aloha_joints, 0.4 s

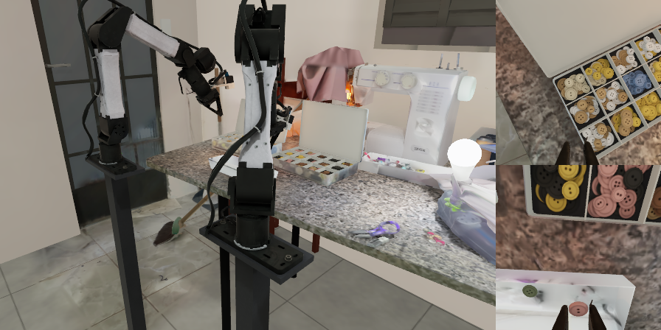R joints 39 111 85 -60 1 37, 295 -68 75, 7 5 -100, 4 -100 -4, 13. L joints -2 92 64 -32 16 17, 392 253 123, 48 -28 -83, -40 -91 7, 9. Camera -407 -710 391, 66 67 -35, 71 -70 0
[-0.031, 1.602, 1.121, -0.559, 0.276, 0.292, 0.09, 0.687, 1.938, 1.487, -1.043, 0.015, 0.649, 0.15]

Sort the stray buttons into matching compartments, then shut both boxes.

[0.145, 1.786, 1.300, -0.633, 0.564, 0.692, 0.00, 0.591, 2.048, 1.691, -1.120, 0.014, 0.477, 0.09]
